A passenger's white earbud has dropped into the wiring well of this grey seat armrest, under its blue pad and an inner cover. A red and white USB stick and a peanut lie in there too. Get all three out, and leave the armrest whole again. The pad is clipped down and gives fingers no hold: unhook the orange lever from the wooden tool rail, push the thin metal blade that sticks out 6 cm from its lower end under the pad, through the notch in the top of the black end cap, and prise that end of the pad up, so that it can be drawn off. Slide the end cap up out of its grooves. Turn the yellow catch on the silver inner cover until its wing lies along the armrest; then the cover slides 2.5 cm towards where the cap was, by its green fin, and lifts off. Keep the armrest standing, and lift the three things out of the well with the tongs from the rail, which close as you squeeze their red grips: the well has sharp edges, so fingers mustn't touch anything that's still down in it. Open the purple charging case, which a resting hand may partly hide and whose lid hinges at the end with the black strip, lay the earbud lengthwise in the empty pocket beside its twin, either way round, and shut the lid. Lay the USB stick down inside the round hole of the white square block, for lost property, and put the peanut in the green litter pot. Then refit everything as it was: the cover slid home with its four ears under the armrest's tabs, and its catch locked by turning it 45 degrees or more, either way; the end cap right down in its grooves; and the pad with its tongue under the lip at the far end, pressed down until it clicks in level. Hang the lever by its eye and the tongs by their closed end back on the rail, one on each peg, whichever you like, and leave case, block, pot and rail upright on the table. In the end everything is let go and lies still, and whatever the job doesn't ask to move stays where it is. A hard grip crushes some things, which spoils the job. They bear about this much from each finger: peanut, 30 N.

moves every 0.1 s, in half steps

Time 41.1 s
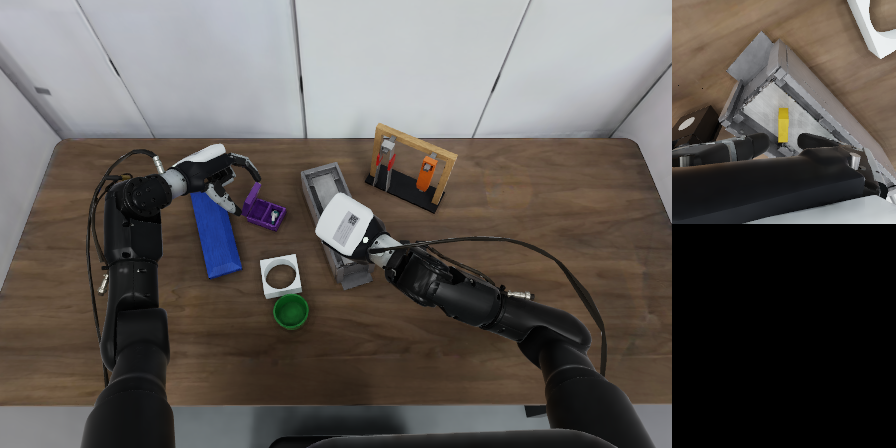C562 R506683342512596525409501542024e582666292 L456686368563574477536499593072e428659287

L506500500512498533500
L509502499514500534500
L509502499514500534500e492512485
L509502499512500533500e492508487
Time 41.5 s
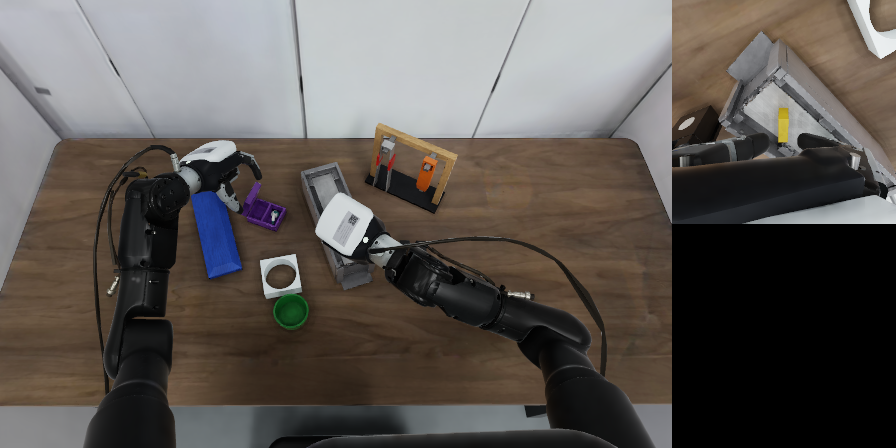C562 R506683342512596525409501542024e582666292 L457686369544589485535499594072e428662284

L506506496512500535500
L506504496512500533500
L510504495512500533500
L512504495512500533500
